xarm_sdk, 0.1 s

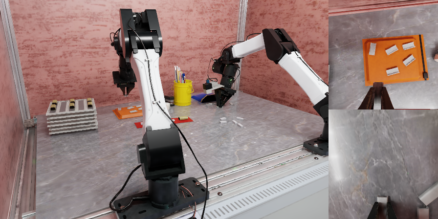R 481 -239 14, 1 26 -97, 99 -12 -2, 13. L 556 206 111, 50 -7 -86, -15 -99 0, 13. Camera -370 485 360, 85 -42 -32, -44 -90 0
right.set_servo_cartesian([481.3, -238.5, 14.4, -178.9, -15.0, 83.0])
right.set_gripper_position(119)
left.set_servo_cartesian([556.4, 205.6, 111.0, -179.7, -30.2, -8.8])
left.set_gripper_position(117)

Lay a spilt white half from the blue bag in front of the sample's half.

right.set_servo_cartesian([484.8, -239.3, 24.2, -179.8, -14.6, 83.1])
right.set_gripper_position(59)
left.set_servo_cartesian([533.7, 192.4, 78.8, -179.0, -29.6, -23.3])
left.set_gripper_position(61)
